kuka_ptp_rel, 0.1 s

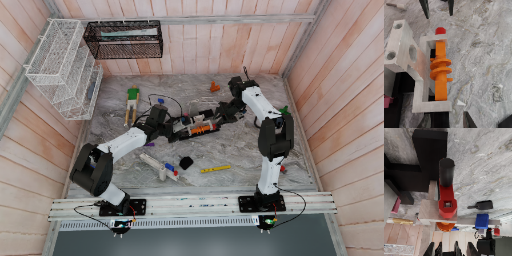R joints 12 114 98 -73 -36 85, 351 -123 130, -13 57 -81, -96 -29 -5, 31. L joints -30 91 55 -10 32 38, 308 21 124, 24 -75 -61, -97 -20 -13, 31. Camera -148 -5 966, 49 0 -87, -2 -100 -1

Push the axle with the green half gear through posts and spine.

R: PTP_REL {A1 -0.02, A2 0.19, A3 0.24, A4 -0.14, A5 -0.06, A6 -0.11}
R: GRIP(30.5)
L: PTP_REL {A1 0.09, A2 0.04, A3 0.05, A4 -0.05, A5 0.06, A6 0.06}
L: GRIP(30.5)
